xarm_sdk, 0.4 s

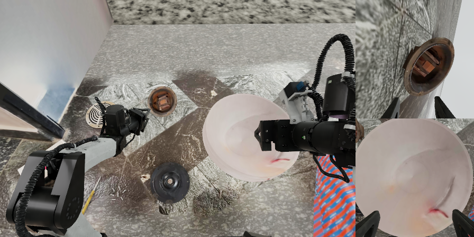R 279 -268 306, 47 2 -88, 3 -100 -1, 94. L 486 120 70, 74 -48 -48, 41 -26 88, 45. Camera 96 -11 698, 51 -1 -86, -1 -100 0
right.set_servo_cartesian([278.6, -268.4, 306.1, -179.4, -28.4, 1.5])
right.set_gripper_position(850)
left.set_servo_cartesian([485.9, 119.6, 70.1, 118.8, 0.3, 57.2])
left.set_gripper_position(409)

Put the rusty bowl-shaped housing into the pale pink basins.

left.set_servo_cartesian([488.6, 113.3, 34.0, 119.5, 0.7, 56.7])
left.set_gripper_position(404)
